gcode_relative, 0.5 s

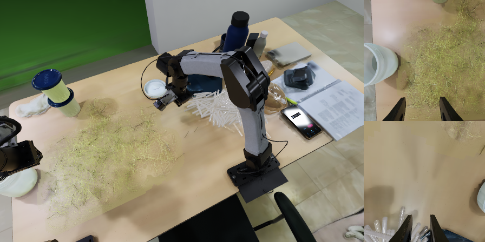R 377 -204 49, 9 4 -99, 96 25 10, 25. L 265 308 202, 41 -1 -91, -1 -100 1, 46. Camera -107 -8 742, 48 -21 -85, -42 -91 -1

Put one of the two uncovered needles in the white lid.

T1 G91 G1 X-64.0 Y-16.9 Z-7.7 A-1.9 B3.7 C7.2 S26.0
